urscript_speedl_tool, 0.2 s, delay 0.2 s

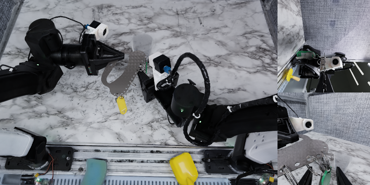R 14 516 359, -53 2 85, 85 -1 53, 40. L -54 468 359, 100 1 -2, 1 -100 2, 2. Camera 707, 0 88 47, 100 1 0

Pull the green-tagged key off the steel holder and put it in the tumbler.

speedl(in_tool([0.000, -0.001, 0.002, -0.01, 0.02, 0.00]), a=5) # right
rq_move(255) # right
speedl(in_tool([0.000, 0.000, 0.000, 0.00, 0.00, 0.00]), a=5) # left
rq_move(255) # left
